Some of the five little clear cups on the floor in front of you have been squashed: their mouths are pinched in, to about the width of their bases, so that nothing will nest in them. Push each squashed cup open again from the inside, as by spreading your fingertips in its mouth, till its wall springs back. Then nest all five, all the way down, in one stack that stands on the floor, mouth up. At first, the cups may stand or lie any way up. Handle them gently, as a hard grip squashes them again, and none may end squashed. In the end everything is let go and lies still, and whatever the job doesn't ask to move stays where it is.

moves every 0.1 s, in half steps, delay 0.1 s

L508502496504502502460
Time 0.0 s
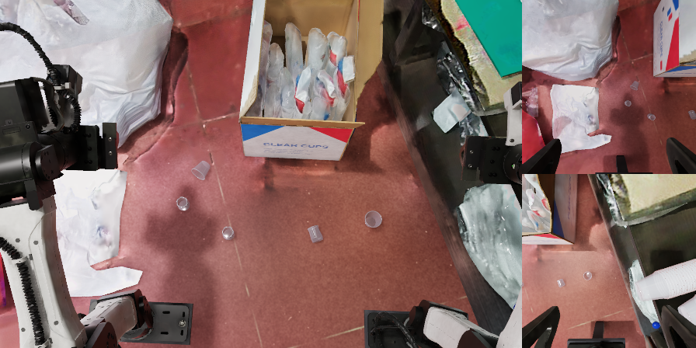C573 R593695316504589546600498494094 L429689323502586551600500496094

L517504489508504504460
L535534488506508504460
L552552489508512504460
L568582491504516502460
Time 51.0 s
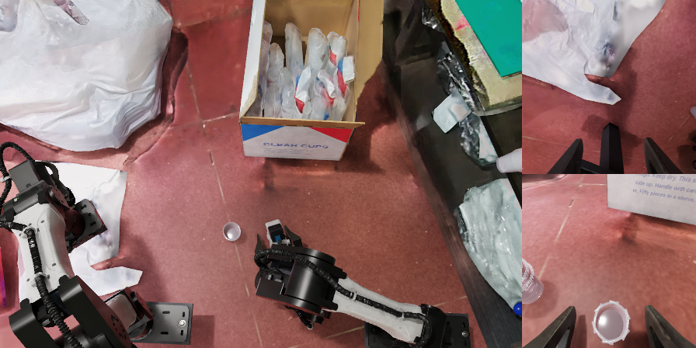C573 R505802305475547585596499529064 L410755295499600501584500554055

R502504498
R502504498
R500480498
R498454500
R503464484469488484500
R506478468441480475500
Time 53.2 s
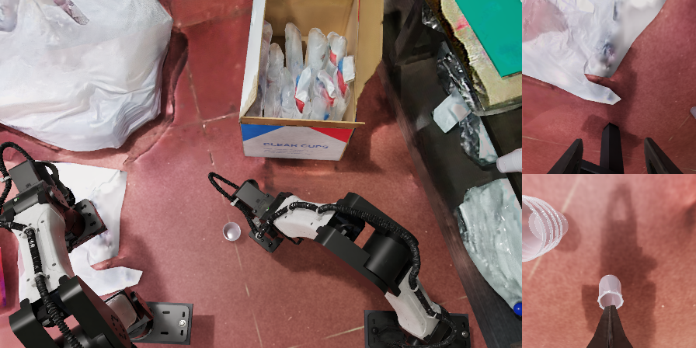C573 R505793304495600508564497577000 L410755295499600501584500554055

R506494498490498498500
R506494498492498498500
R506494498492498498500
R506494498492498498500
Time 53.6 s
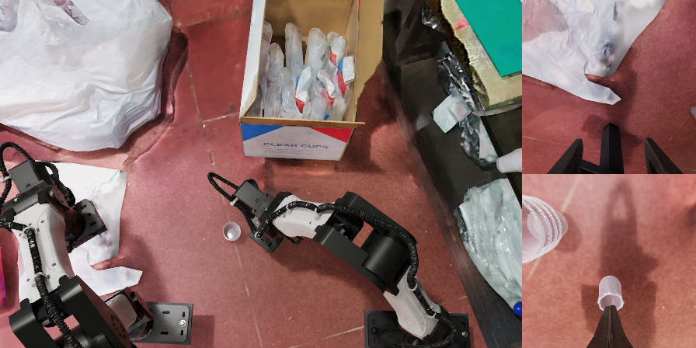C573 R505794304495600508563497577000 L410755295499600501584500554055

R504496498492498498500
R504498498494498498500
R504500496
R504502494
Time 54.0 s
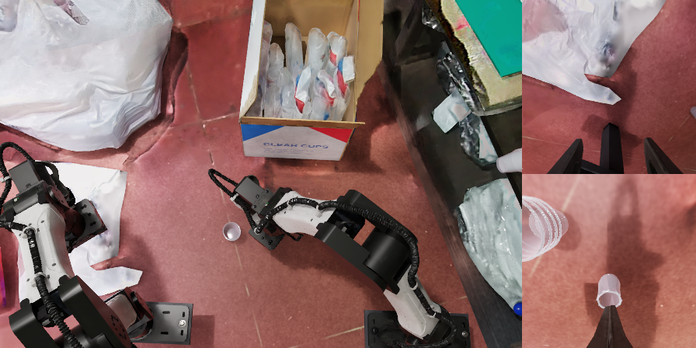C573 R505793304496600505563499578000 L410755295499600501584500554055

R502502498
hold
hold
hold
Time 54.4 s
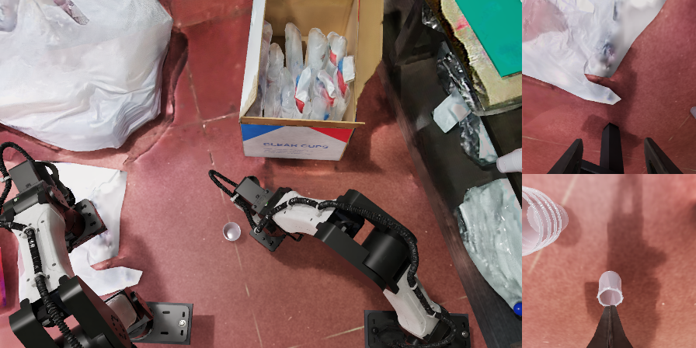C573 R505793303496600503562500578000 L410755295499600501584500554055

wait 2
R498508500500500500500
R500520498498500498500
R500518498
R500512498
R496502502
R494500502
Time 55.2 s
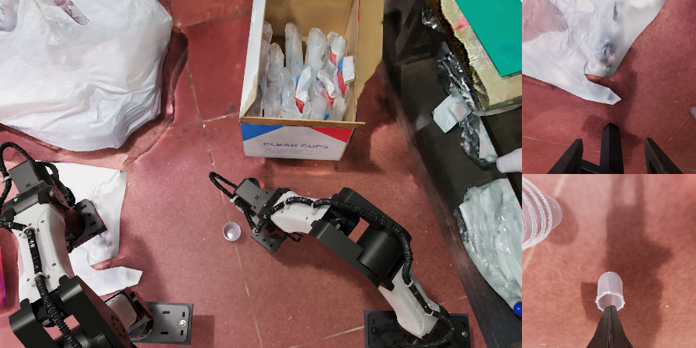C573 R506796303499600502562500578000 L410755295499600501584500554055

R494500502
R496500502
R500510498500500498500
R506520494498500496500
R504524496
R500524500498500496500
R494516504
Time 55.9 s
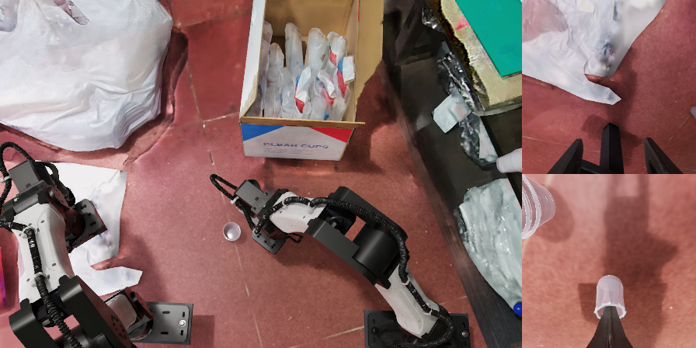C573 R508799302501600500562500578000 L410755295499600501584500554055

R490510506
R496506502500500500527
R498506500500500500527
R500504500500500500519
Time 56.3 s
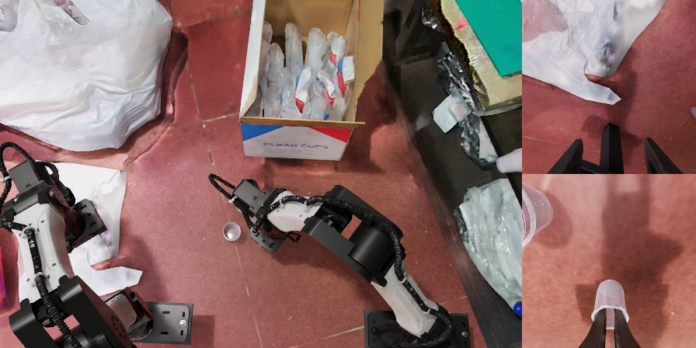C573 R506799303501600500562500578016 L410755295499600501584500554055

R502506498
R502506498
R502506498
R486478509506500506485
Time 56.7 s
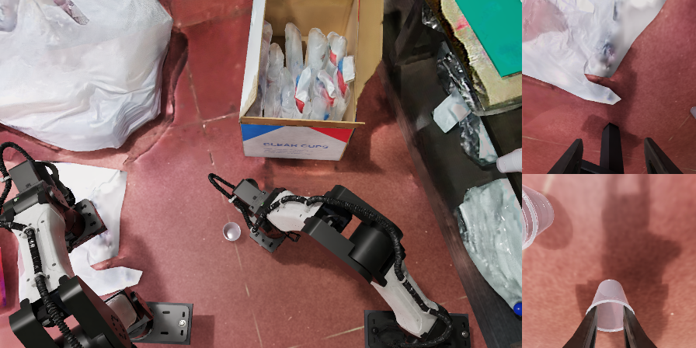C573 R506799303501600500562500578024 L410755295499600501584500554055

R473450521511500513485
R467438526513500517491
R461426530515500519500
R463428528515500519540
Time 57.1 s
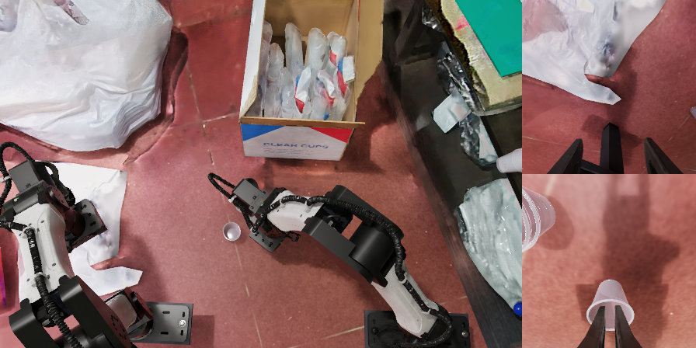C573 R506798303500600501562500578009 L410755295499600501584500554055

R469440524513500515540
R488476509506500506527
R502508498500500498506
R510520492498500496500
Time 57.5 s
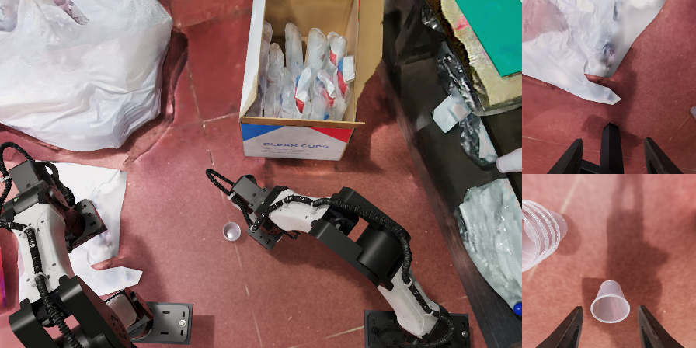C573 R504795305497600503562500578052 L410755295499600501584500554055

R515532487496500492500
R511524489496500494500
R506512494
R498500500502500500481
